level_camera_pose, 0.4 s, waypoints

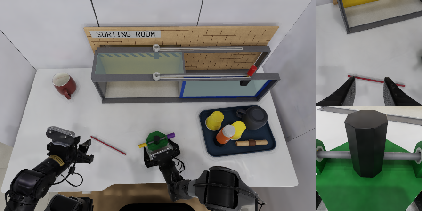R 0 843 233, -35 39 85, 93 0 38, 99. L -247 658 193, 21 70 68, 96 0 -29, 33. Camera 868, 1 89 45, 100 -1 0
R500711308465539585593500538099 L438664298521570568596500471033

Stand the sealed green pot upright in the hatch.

R500710309467539586593500536076 L438664298521570568596500471034
